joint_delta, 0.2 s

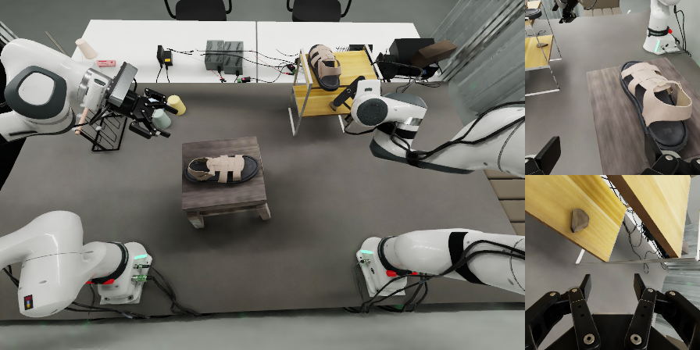R joints 1 -12 15 -142 -69 148 34, 556 -435 284, 64 -36 -67, 35 -64 68, 61. L joints -75 -44 53 -141 -18 129 80, 389 254 395, -9 -77 -63, -99 11 0, 88. Camera -22 -8 932, 40 -3 -92, -2 -100 2

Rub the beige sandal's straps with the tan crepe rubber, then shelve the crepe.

R477518543467237497696493 L501500500500500500500500
